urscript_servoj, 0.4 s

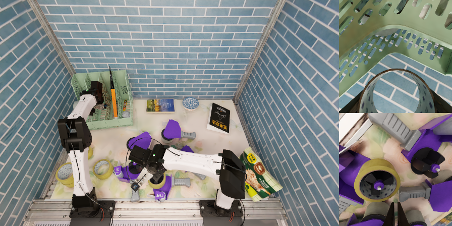R joints 70 98 79 -58 6 -70, 140 28 126, 17 17 -97, 63 74 24, 5. L joints 5 134 122 -53 -50 85, 520 477 156, 21 79 -58, -87 -12 -48, 80. Camera -124 -48 880, 64 -1 -77, -1 -100 1
servoj([1.2239, 1.7111, 1.3744, -1.0156, 0.1127, -1.2304]) # right
rq_move(241) # right
servoj([0.0804, 2.3344, 2.1326, -0.9267, -0.8797, 1.4918]) # left
rq_move(32) # left

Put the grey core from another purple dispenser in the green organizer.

servoj([1.2263, 1.7057, 1.3786, -1.0158, 0.1028, -1.2386]) # right
rq_move(244) # right
servoj([0.0785, 2.3454, 2.1283, -0.9233, -0.8984, 1.4769]) # left
rq_move(63) # left
